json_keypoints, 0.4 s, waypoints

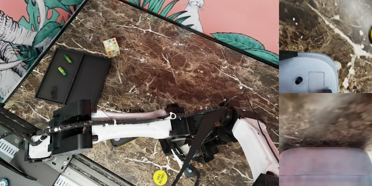R 260 -145 40, -42 42 -80, -70 -71 0, 88. L 224 -113 55, -20 -31 -93, -72 69 -7, 0. Camera 134 -11 753, 29 15 -94, 47 -88 0
{"right": {"points": [310.4, -195.2, 136.6, 297.6, -106.8, 39.9, 221.5, -183.7, 40.3]}, "left": {"points": [248.5, -75.5, 166.5, 216.8, -106.2, 54.4, 231.5, -120.2, 56.0]}}

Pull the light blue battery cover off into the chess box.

{"right": {"points": [310.6, -195.7, 136.9, 283.7, -122.6, 39.7, 236.7, -170.5, 39.9]}, "left": {"points": [249.0, -76.4, 211.2, 217.7, -107.3, 99.1, 232.2, -120.9, 100.6]}}
